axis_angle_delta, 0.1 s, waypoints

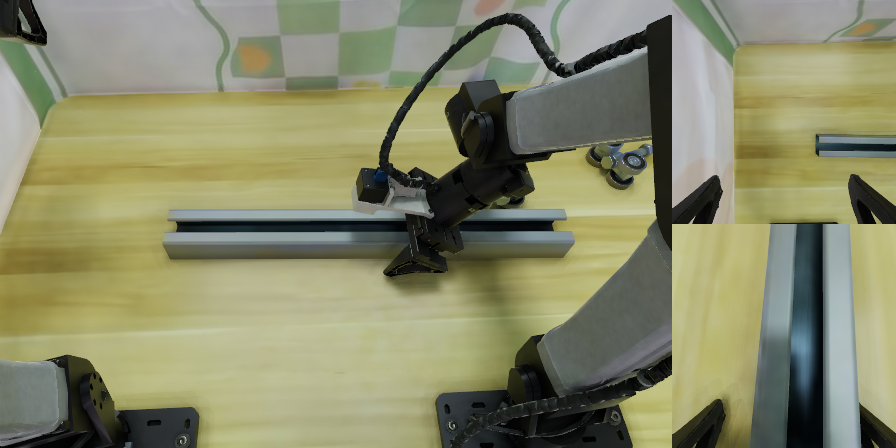R 232 -100 21, -1 61 -79, 100 1 -1, 89. L 281 275 303, 47 0 -88, -2 -100 -1, 93. Camera -87 -3 554, 54 -4 -84, -5 -100 2

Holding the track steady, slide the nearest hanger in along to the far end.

right position: 0.4 -0.5 1.3; rotation: -0.11 -0.36 -0.93 0.9; gripper: 9.1
left position: -0.1 -0.2 -0.5; rotation: -0.18 -0.24 -0.95 2.5
